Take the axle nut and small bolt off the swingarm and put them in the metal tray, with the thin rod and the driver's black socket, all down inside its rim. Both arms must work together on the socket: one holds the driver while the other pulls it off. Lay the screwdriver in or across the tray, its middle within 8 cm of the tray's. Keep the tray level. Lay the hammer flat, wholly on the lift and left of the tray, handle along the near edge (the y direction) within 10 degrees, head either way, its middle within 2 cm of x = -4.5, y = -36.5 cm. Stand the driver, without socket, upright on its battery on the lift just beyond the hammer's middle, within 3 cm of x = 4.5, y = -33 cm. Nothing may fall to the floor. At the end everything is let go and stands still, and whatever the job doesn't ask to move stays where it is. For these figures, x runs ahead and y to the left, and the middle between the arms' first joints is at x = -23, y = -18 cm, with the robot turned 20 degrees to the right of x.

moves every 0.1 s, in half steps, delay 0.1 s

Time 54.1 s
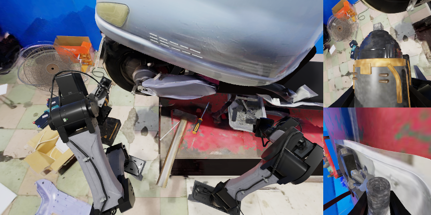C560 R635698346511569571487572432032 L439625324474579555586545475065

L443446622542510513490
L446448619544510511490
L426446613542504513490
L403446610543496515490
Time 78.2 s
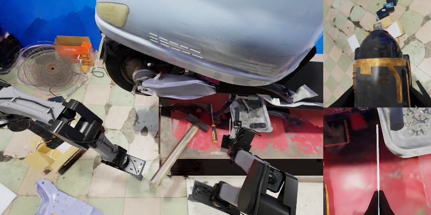C560 R594702322523579557596491474003 L358640319449585516574534557065

R499494477496508495522 L486490502503500508490
R506492485496508495516 L486490502503500508490
R504492488496506495500 L487490504503500508490
R504492488496506495500 L487490504503500508490
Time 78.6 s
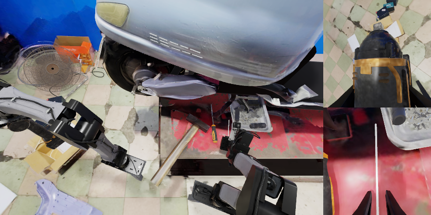C560 R593702320524579557596491473023 L358640319449585516574534557065

R504492488496506495500 L487490504503500508490
R508490497505502496500 L485490505503500508490
R508488506514498498500 L485490505503500508490
R509486514523496499500 L485490505503500508490
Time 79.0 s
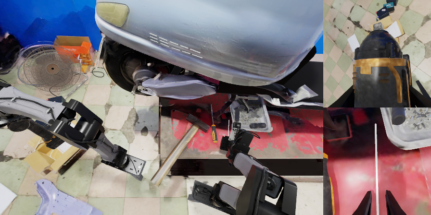C560 R593702320523578557596492473024 L358640319449585516574534557065

R508486523527492499500 L485490505503500508490
R508484525524492496500 L487490504503500508490
R511482528523492494500 L485490505503500508490
R514486525521494493500 L485490505503500508490
